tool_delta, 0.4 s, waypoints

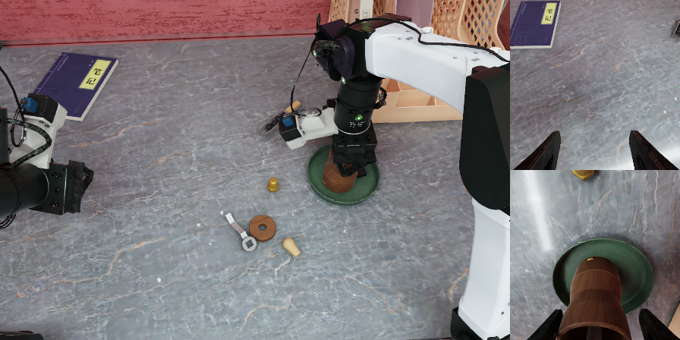R 154 638 467, 1 100 -2, -5 2 100, 68. L -275 550 368, 14 72 67, 98 0 -20, 65. Camera 714, 0 83 56, 100 0 0

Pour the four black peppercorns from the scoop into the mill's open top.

R498498483499499500501 L500500500500500500499
